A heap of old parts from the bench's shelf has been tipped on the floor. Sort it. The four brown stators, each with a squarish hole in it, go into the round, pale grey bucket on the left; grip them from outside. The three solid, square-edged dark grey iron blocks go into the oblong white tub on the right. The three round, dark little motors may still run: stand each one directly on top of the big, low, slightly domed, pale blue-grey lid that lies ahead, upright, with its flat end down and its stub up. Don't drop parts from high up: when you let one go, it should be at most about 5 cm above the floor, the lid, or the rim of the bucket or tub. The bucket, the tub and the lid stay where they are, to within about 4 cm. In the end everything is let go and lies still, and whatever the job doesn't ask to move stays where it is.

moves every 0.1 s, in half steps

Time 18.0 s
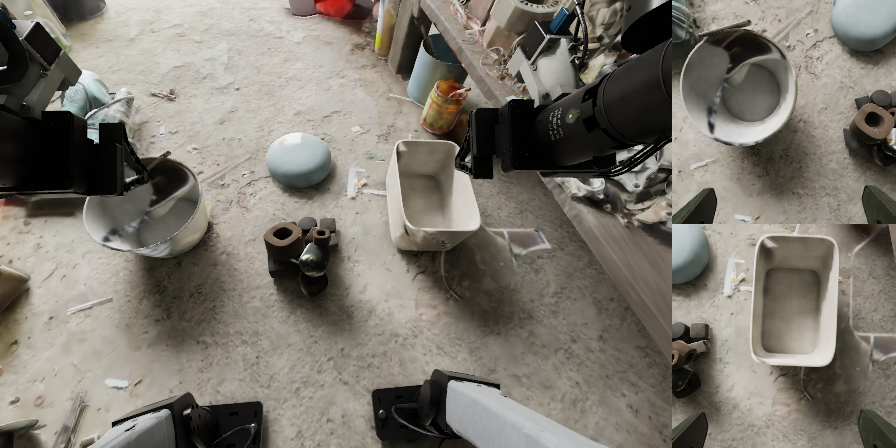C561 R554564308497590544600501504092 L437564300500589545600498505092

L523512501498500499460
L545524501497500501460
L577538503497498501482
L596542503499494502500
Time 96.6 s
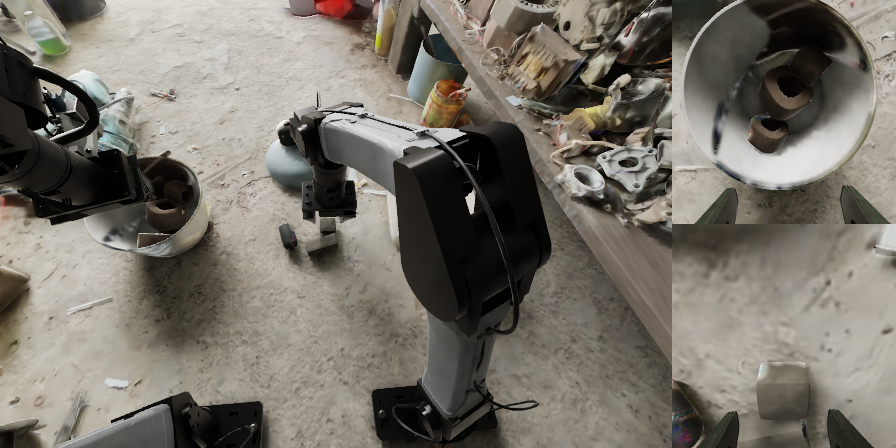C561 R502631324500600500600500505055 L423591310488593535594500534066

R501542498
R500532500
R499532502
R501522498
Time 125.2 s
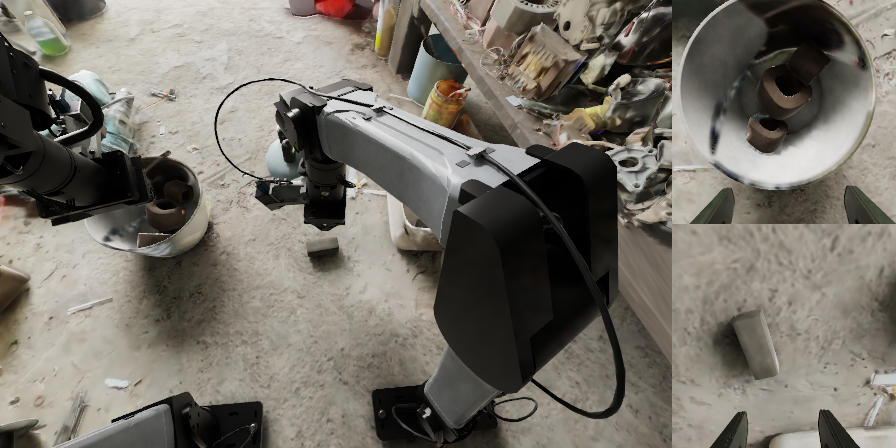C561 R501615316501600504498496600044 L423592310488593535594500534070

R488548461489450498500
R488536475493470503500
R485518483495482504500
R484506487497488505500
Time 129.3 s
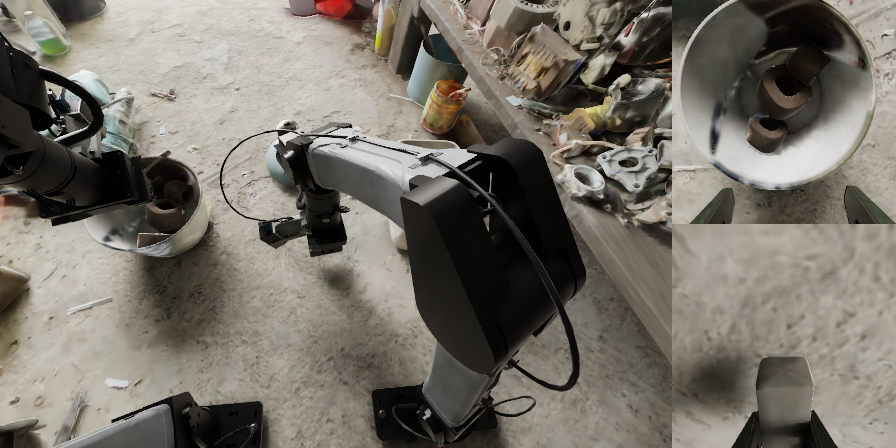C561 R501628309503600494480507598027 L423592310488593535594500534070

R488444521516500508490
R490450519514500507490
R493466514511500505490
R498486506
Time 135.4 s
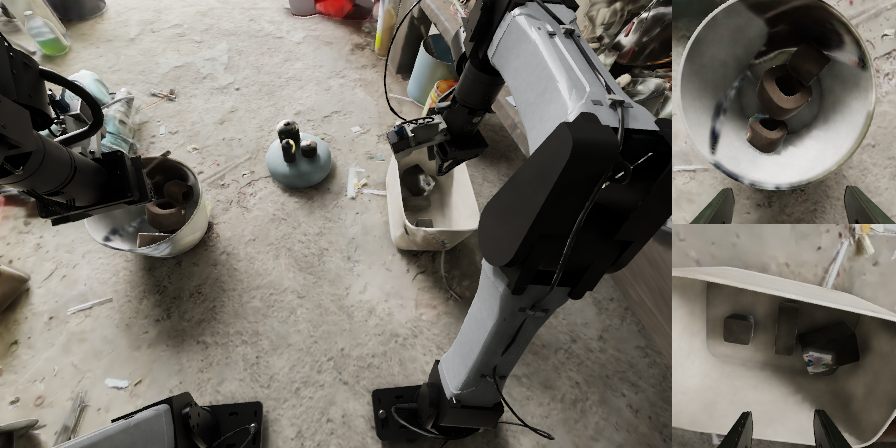C561 R554600338500600501480499598038 L423592310488593535594500534070

done
